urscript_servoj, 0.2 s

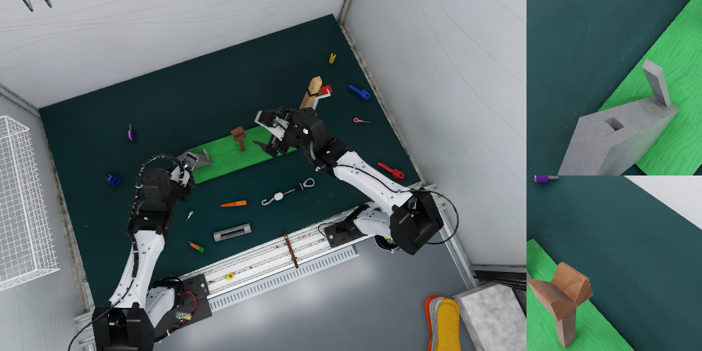R joints 21 75 48 -2 -17 -21, 357 -115 195, 68 57 -47, 70 -69 18, 91. L joints -22 75 42 -9 7 31, 336 145 133, 65 -40 -64, -71 -63 -32, 32. Camera 9 12 1093, 23 -8 -97, -34 -94 0
servoj([0.3593, 1.3095, 0.8296, -0.0342, -0.3010, -0.3606]) # right
rq_move(0) # right
servoj([-0.3864, 1.3020, 0.7410, -0.1511, 0.1307, 0.5445]) # left
rq_move(166) # left

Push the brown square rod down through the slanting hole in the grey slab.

servoj([-0.4875, 1.2748, 0.8157, -0.3351, 0.1478, 0.6877]) # left
rq_move(165) # left
